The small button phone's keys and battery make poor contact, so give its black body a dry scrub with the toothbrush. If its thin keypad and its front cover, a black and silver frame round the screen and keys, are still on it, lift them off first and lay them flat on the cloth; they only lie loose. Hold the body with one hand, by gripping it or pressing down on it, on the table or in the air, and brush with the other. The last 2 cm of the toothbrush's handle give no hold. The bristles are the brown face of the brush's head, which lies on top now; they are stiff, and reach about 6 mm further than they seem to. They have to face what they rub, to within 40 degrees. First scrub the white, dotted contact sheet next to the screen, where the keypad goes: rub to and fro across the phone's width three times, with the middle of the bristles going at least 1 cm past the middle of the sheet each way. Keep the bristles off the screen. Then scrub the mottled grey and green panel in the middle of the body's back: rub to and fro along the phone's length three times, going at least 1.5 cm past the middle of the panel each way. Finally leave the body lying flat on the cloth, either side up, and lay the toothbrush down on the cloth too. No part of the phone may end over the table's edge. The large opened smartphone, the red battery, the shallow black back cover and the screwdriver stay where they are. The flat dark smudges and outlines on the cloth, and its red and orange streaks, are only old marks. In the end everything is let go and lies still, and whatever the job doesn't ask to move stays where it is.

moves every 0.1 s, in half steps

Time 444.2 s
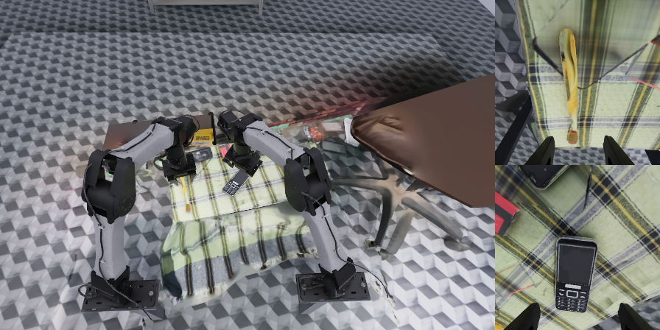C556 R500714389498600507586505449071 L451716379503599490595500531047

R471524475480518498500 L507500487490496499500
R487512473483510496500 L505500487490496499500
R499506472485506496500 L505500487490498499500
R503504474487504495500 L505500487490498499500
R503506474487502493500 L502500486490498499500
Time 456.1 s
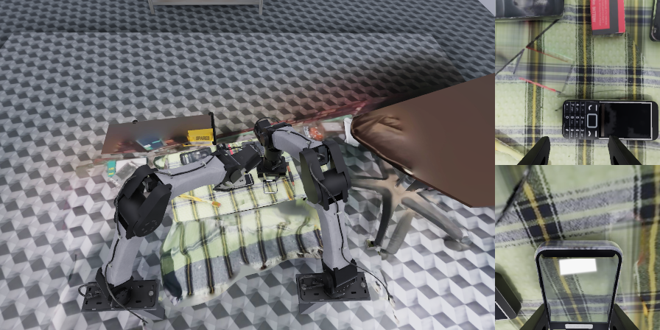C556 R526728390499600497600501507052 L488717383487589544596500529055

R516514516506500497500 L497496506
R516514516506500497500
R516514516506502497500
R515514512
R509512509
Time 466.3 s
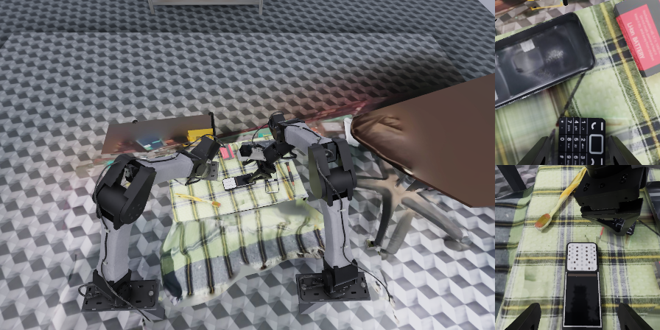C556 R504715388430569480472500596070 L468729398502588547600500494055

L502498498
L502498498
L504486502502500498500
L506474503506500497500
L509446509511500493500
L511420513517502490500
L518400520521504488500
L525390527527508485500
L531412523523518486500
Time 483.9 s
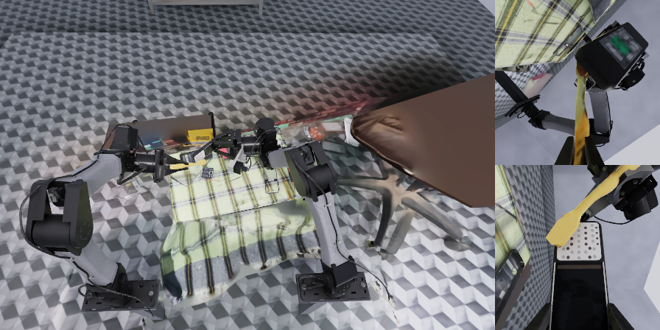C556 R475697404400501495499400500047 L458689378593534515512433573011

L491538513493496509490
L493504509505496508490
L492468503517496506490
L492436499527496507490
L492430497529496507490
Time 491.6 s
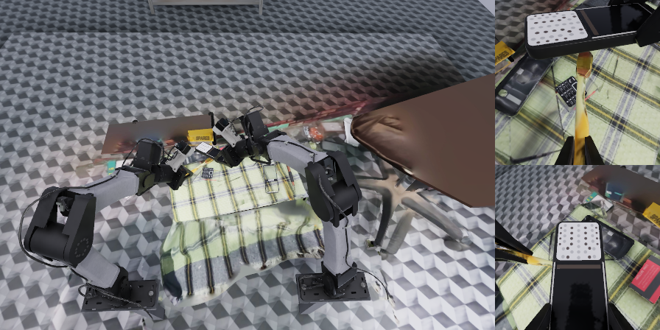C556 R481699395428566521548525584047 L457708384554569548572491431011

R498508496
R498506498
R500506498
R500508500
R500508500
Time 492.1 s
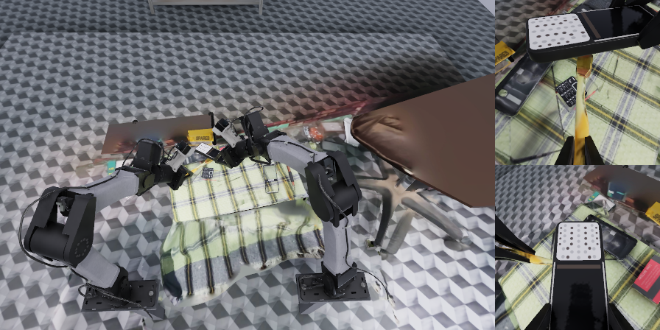C556 R480699395427565520547526584047 L457708383554569548572491431011

R500506502
R500506502
R500506502
R500506502
R500506502
R500506502
R500504502
R500504502 L523476489506508497490
R500504502 L548452479514514497490
R500504502 L558438474517518494490
R500504502 L556434474517518494490
R500504502 L519456494512506495490
R502504502 L497460512511500493490
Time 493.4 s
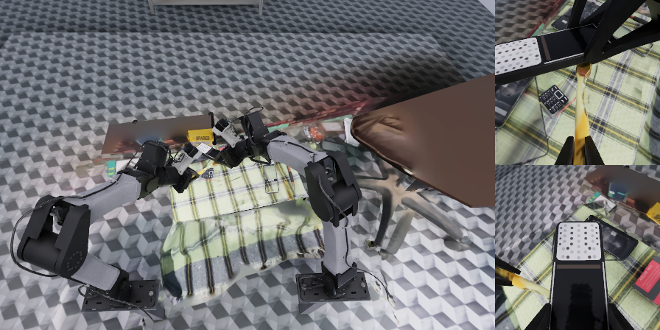C556 R480699395427565520547527584047 L464703379557567547567494426011

R502504502 L467462532511490493490
R502506502 L446462542513484493490
R502506502 L442462542513482493490
R502506502 L456462537513486493490
R504504500 L496462519513498493490
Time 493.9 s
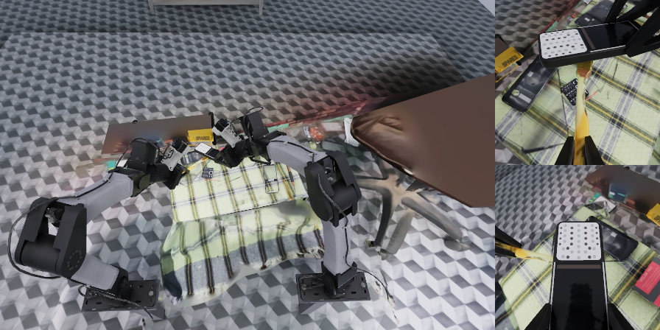C556 R480699395426565520546526585047 L455703382553567552574494433011

R504504500 L523462508513508493490
R504504500 L554462494513516493490
R504504500 L575462484513522493490
L578462482513524493490
L563462487513520491490
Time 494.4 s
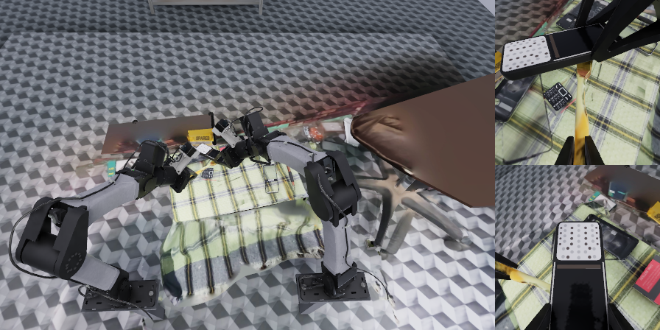C556 R480700395427565520547527584047 L462703379556568547568495427011

L523460508513508491490
L498460522513500491490
L470460535513490491490
L447460546513484491490
L443460546513484491490
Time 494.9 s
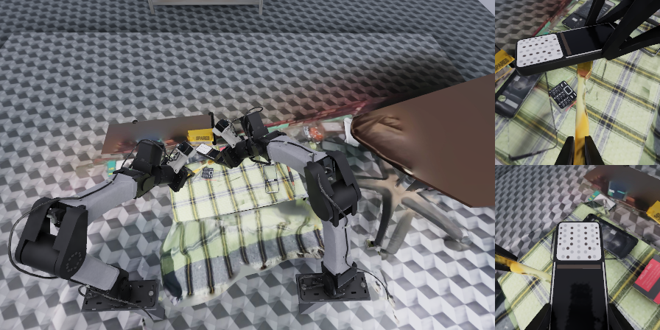C556 R480700395427566520547526584047 L458703381554568550571494430011

L458460539515488492490
L500460520513500493490
L529460507513508493490
L556460494513518493490
L579460484513524493490
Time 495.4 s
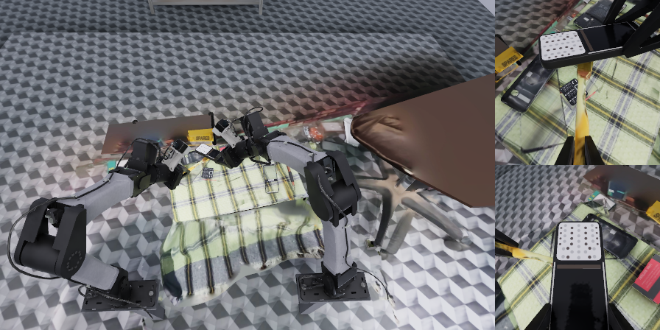C556 R481700395427566520547526584047 L457702381553568551572495431011

L576460482513524491490
L561460489513520491490
L523460508513508491490
L496462523513500491490
L468462536513490491490
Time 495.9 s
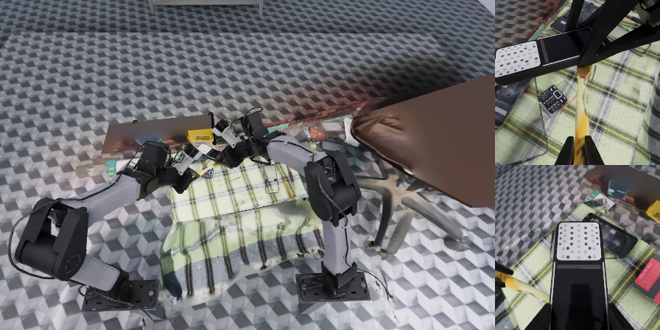C556 R481700395427566520547526584047 L463702378557567547567495426011

L445462548513482491490
L445462546513482493490
L458462539513488493490
L496464521513500493490
L523464508513508493490
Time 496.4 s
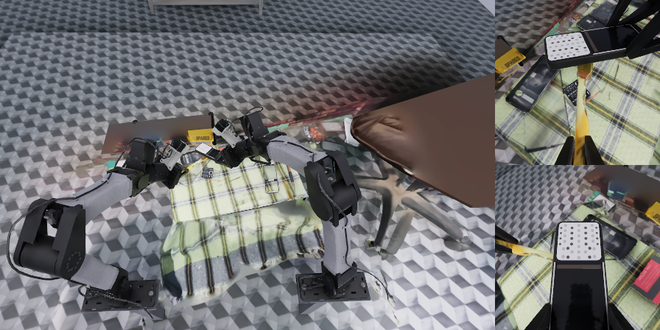C556 R480700395427565520547526584047 L454702383552567553574495433011

L555464492513516493490
L576464482513524493490
L576462480513524493490
L561464487511520491490
L521464506511508491490
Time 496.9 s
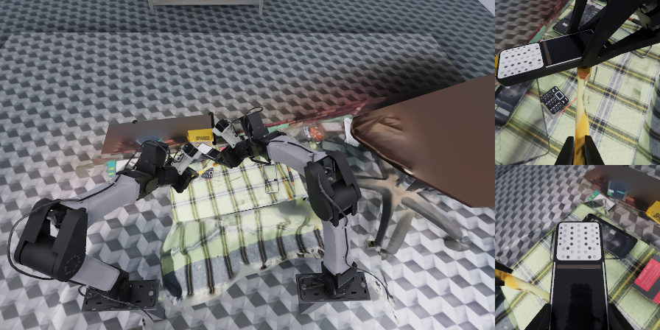C556 R481700395427566520547526584047 L464701378557567548567496426011

L496464521511500491490
L467464534511490491490
L446464544511484493490
L444468544511484493490
L458474537509488493490
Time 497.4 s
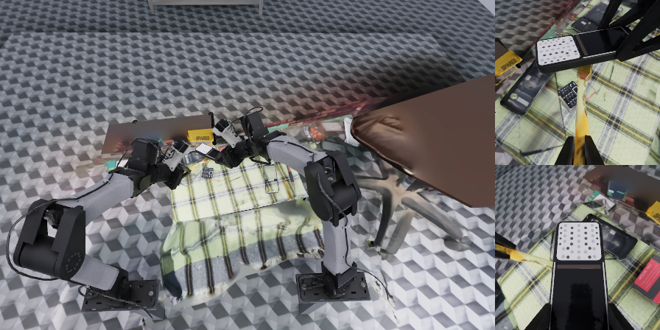C556 R480700395427566520547526584047 L455701382553566552573495432011

L464502506502494496490
L458530480492500499490
L469528477492502499490
L486514483496504498490
L503498492500506496490
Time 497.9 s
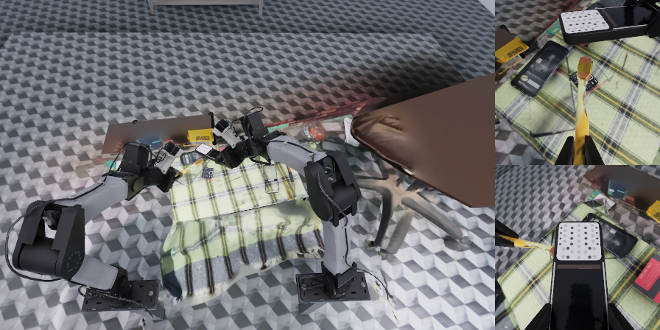C556 R481700395427566520547526584047 L449705381551568552576493435011

L505496493500506496490
L505494493500506496490
L503494494500506496490
L504496496
L500498496
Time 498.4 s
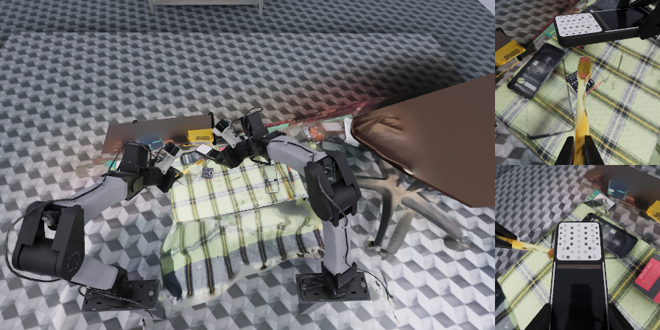C556 R481700395427566520547526584047 L450705381553567551574492433011

hold
hold
hold
hold
hold
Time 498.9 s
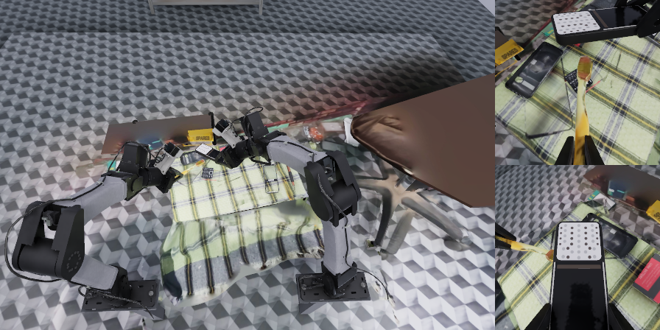C556 R481700395427566520547526584047 L449705380554568551574491433011

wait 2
L490502505500496500490
L483504508500494500490
R509508493516476496490 L453516533501456508490
R520518484531454493490 L428528558503420514490
R548544477537438490490 L453534545509400513490
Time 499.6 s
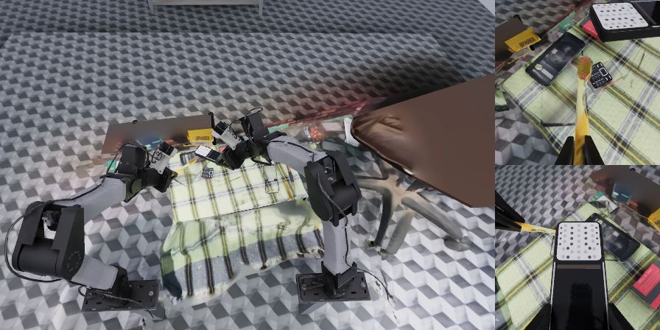C556 R481701394426565517537518591047 L443708383540571558586494449011

R576570476535432486490 L487526530519396510490
R594584474529438489490 L518518500530406501490
R597588468523440491490 L519502488540410494490
R580580461516452496490 L510496485543426487490
R565566465510462501490 L513492487542442483490
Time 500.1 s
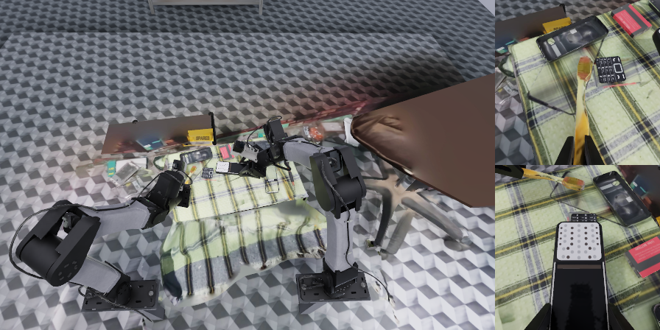C556 R500716392428569506508499600047 L452717374512566574599501484011

R537556470504474504490 L500506502535458486490
R515552474498482504490 L491524513525468491490
R504548477494488505490 L482540518516474496490
R498542484494492505490 L483544512512480499490
R499532488494496505490 L487534509510484499490
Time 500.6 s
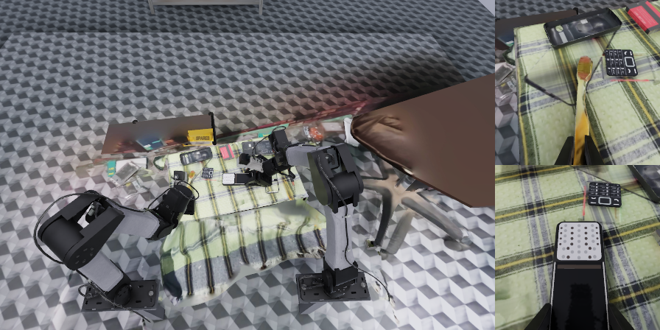C556 R503727389428570501500499600047 L451726373504562578600500495011

R499524490494498505490 L489528507510486501490
R499514490494498505490 L491514509510488501490
R497508492494498505490 L489508509510488501490
R499506490494498505490 L488506505508490501490
R499506490494498505490 L488506503506490501490
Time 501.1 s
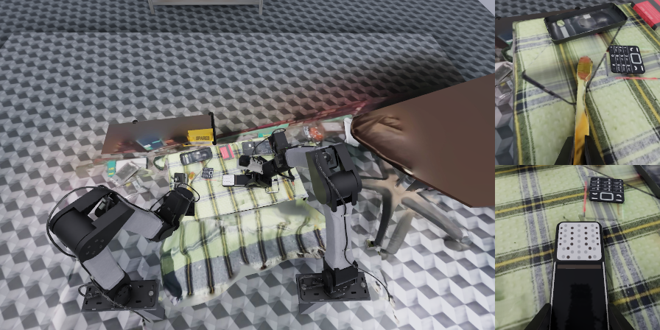C556 R503728389428569501499498600047 L451728373504561579600500496011

R499506490492498503490 L488504503506490501490
R501506490492498503490 L490504503506490501490
R501506490494498503490 L490504503506490501490
R501504492 L490504503504492502490
R503502494 L492502501504494502490
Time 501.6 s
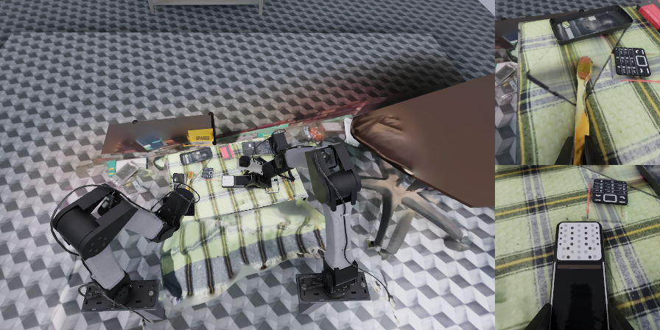C556 R503729388427568499498499600047 L450728374501559580600500499011

R504502496 L496502498
R504502496
hold
hold
hold
hold
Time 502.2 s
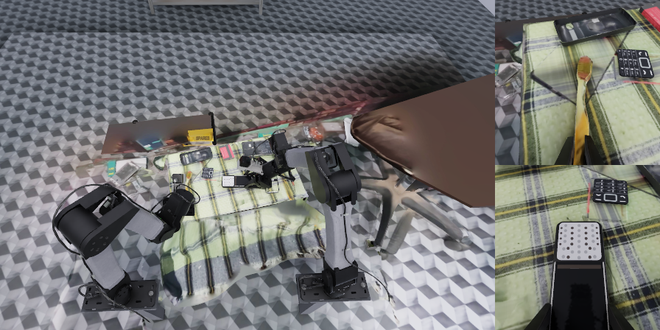C556 R503729388426568499498500600047 L450728374499558581600500501011

R500500498498500498523 L500502500498500500528
R500502498498500498523 L500502500498500500528
R500500500500500500520 L500502500498500500521
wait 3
R498492504 L502494502500502500500
R499484506504500502500 L504486504502502498500
R502470496502500500500 L495486492498500502500
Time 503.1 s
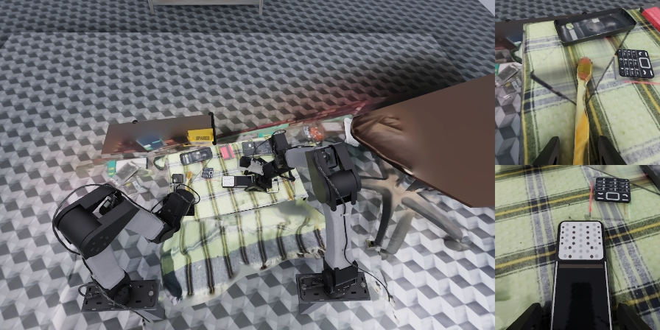C556 R503729387427568498498501600068 L450728374499558581600500501037

R505456487500498500500 L486488483493498507500
R516422482498498498500 L481456470491498507500
R526390481 L479428458491496507500
R534364498 L491396457496498504500
R534354516508500503500 L500386460498500502500
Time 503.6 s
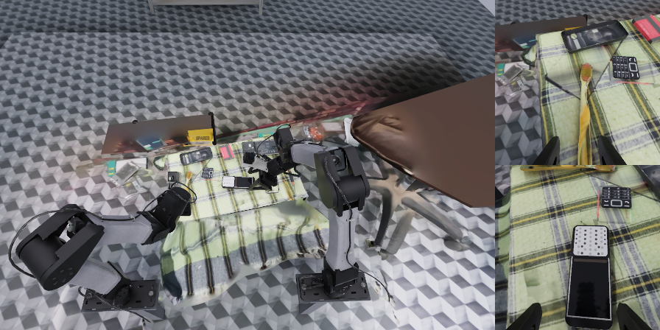C556 R507718385428569496498504600068 L449716368500560580600501500037

R526378521508500503500 L503406472500500502500
R519406510506500503500 L502422482502498500500
R510438497 L495460487
R504450496 L493476493
R500452500506498503500 L496480500
